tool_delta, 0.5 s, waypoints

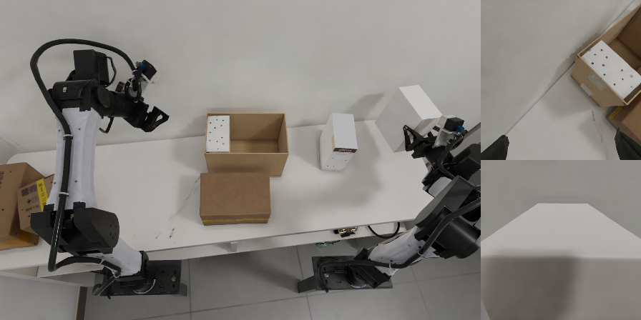R 550 717 493, -21 10 97, 98 6 21, 66. L -225 611 473, 43 75 50, 77 -2 -64, 91. Camera 920, 1 89 46, 100 -2 0

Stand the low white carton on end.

R429479527518509494494 L501501500500500501501
